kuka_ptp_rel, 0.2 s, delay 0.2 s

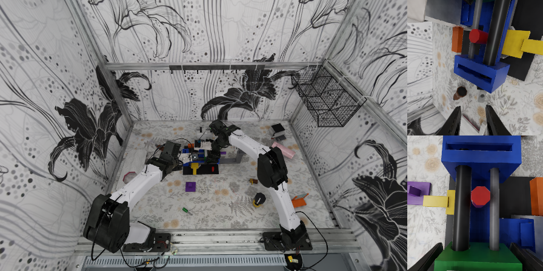R joints 33 134 118 -56 -28 -54, 394 45 94, -3 54 -84, 100 4 -1, 83. L joints -23 79 53 -25 -7 63, 351 190 145, 64 -10 -76, -76 -16 -63, 28. Camera -129 58 895, 64 0 -77, -1 -100 -1

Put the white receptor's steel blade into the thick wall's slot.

R: PTP_REL {A1 0.00, A2 -0.09, A3 -0.16, A4 0.10, A5 0.00, A6 0.00}
R: GRIP(83.3)
L: PTP_REL {A1 1.82, A2 0.78, A3 3.78, A4 -3.68, A5 6.33, A6 -3.83}
L: GRIP(29.2)
